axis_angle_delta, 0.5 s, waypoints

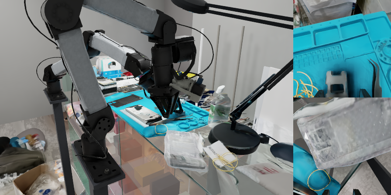R 221 -338 103, 7 -12 -99, -85 -52 1, 27. L 374 -196 30, 70 -15 -70, -23 -97 -1, 42. Camera -141 -825 371, 48 81 -34, 86 -51 0

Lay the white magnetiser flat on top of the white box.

right position: 0.0 0.0 0.0; rotation: -0.40 -0.44 -0.80 0.6; gripper: 2.8
left position: 1.0 0.1 -0.8; rotation: 0.66 0.72 -0.23 0.6; gripper: 4.2
